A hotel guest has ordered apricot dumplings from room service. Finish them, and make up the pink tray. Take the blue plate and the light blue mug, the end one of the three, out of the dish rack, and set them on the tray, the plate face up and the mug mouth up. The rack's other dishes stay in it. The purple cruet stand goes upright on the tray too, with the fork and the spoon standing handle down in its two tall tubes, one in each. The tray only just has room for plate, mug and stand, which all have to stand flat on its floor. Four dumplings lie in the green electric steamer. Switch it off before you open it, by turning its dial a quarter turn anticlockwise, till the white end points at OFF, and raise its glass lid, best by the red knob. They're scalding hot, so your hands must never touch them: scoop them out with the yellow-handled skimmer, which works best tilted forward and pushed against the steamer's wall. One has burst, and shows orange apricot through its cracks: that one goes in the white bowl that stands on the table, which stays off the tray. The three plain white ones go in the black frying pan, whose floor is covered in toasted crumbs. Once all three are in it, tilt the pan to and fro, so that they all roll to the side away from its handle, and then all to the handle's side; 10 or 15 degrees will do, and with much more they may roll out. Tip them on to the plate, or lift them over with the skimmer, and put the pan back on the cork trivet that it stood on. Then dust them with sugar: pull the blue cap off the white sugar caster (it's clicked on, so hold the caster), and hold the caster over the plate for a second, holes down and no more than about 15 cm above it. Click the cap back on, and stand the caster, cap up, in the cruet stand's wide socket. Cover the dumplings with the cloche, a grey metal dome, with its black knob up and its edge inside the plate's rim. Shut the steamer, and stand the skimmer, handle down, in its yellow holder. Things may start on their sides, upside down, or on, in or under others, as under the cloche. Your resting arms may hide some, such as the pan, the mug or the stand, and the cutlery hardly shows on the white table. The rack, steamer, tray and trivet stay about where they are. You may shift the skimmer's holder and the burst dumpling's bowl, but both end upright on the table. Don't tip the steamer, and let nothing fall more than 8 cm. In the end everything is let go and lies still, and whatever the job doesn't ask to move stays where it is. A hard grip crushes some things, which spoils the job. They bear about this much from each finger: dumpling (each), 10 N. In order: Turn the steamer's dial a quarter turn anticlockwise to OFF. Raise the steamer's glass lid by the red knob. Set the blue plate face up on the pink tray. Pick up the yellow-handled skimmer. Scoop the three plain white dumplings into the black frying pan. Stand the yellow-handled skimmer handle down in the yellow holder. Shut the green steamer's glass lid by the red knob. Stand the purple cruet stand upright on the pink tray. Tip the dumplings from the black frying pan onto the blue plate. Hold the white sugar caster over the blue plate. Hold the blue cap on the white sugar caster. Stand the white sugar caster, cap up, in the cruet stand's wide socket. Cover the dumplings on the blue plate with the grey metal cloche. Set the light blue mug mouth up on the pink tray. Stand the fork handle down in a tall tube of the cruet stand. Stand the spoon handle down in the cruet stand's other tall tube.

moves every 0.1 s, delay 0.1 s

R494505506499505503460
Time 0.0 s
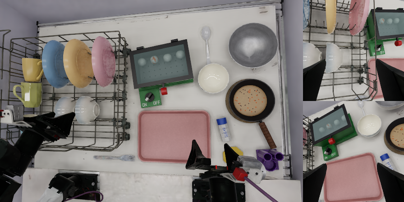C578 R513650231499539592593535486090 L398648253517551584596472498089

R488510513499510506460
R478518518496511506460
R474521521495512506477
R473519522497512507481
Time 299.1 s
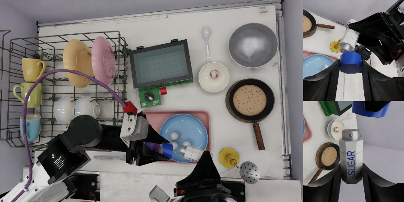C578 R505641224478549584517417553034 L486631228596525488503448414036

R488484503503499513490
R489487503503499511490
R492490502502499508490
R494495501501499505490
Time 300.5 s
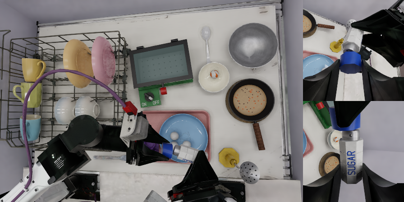C578 R501635225471543585529419551034 L486631228596525488503448414036

R500501496499503495490
R493496494501498498490
R488492494502494499490
R486492495502493499490 L501502501
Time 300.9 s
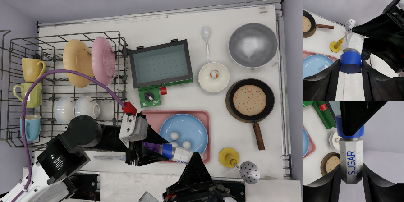C578 R498634223470544584527419552034 L485630227596524487501448415036

R487495499502491501490 L501503503
R488499502503488504490 L502506505500497501490
R491502505504487506490 L503507506499497502490
R491505507504487507490 L503507506499497502490
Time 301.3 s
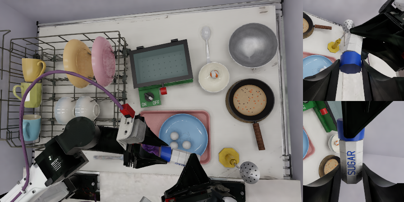C578 R497633223466543584525419552034 L485629226596523486500448414036

R491504505504489504490 L502506505
R490504506504490502490 L501506504
R489504507505491502490 L501506503
R489504508504492502490 L501506502
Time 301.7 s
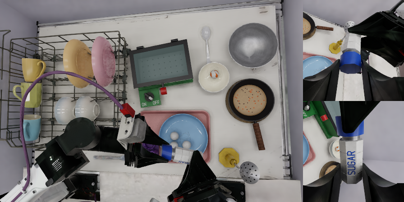C578 R499634225459538583528419552034 L486629227597523489502449414036

R489504507504492502490 L500506501
R488503505503492501490 L500504499
R488501504503493501490 L499502498
R488499502503494501490 L499501497
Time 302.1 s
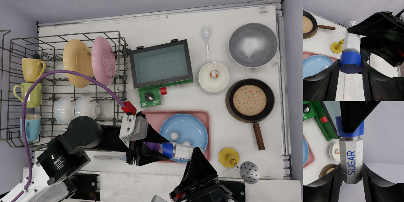C578 R499636226456537582528419552034 L486631228596524490504448414036

R489498502503495501490 L499500498
R490499502503496501490
R492499503503496501490
R494499502503497501490
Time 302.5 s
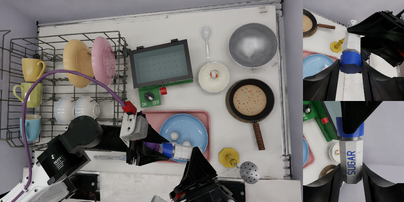C578 R498637226455537581527419551034 L485632228596525490505448415036

R496498501502497501490 L501498498
R497497501502498501490 L501497498
R497497501 L501497499
R497498501 L501497499
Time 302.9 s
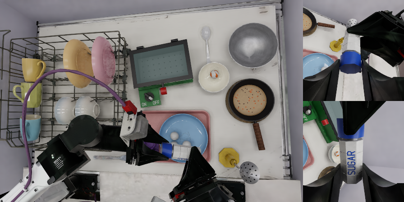C578 R497637226453536581526418551034 L485632228596525489504447415036

R497498501 L501497500
R498498502 L501497500
R498498501 L501498500
R498498501
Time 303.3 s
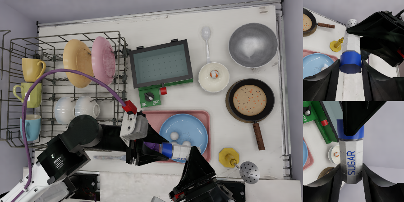C578 R497636227453535581526418551034 L485631228596525489504447415036

hold
hold
hold
hold
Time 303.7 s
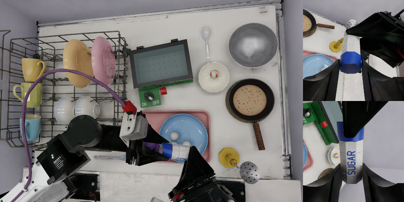C578 R497636227452534581526418550034 L485631228596525489504448415036

hold
L500500500501500500514
L500500500501500500510
L500500501501500500509
R502504499
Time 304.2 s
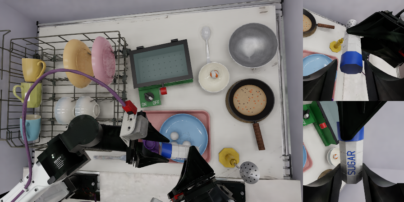C578 R496634227452532581528417549034 L486631228596525489504447415046

R503506499498500498490 L499498500
R503506498497500498490 L499498500
R502506498497500498490 L505499500
R502506498498500498490 L511499501501499499500
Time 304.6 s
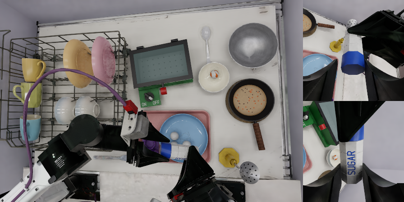C578 R496635227451532581528418549034 L486632228596525489504447415046

R502505499 L518501500
R502503499 L524502498
L524502497
L522500497
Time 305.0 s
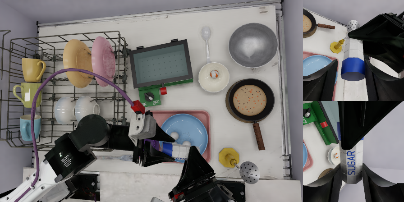C578 R497636227452535581526418551034 L491634228596526489504448415046

L516497498
L513494499500499498500
L509493499
L507493500
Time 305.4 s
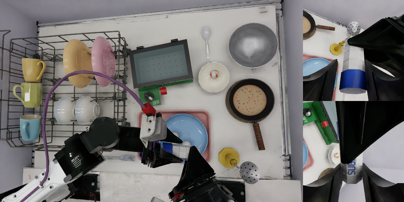C578 R497636227452535581526418551034 L494635228596526489504448414046

L505495499
L504495499
L504495499500500498460
L504495499500500498460
